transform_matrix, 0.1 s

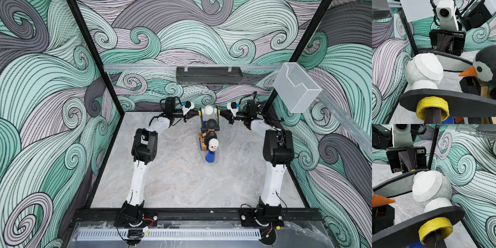R 532 -150 202, 31 94 -11, 93 -29 21, 0. L 527 -11 203, 13 -99 -9, -97 -11 -21, 0. Camera -138 68 869, 66 -1 -75, 0 -100 0
right matrix: -0.166 0.935 0.313 0.532 0.167 -0.286 0.943 -0.150 0.972 0.209 -0.109 0.202; gripper: 0.000
left matrix: -0.202 -0.971 0.129 0.527 -0.117 -0.107 -0.987 -0.011 0.972 -0.214 -0.092 0.203; gripper: 0.000

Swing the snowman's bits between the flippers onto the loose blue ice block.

right matrix: -0.113 0.951 0.289 0.537 0.161 -0.269 0.950 -0.144 0.980 0.154 -0.122 0.171
left matrix: -0.159 -0.980 0.123 0.536 -0.130 -0.103 -0.986 -0.013 0.979 -0.172 -0.111 0.169
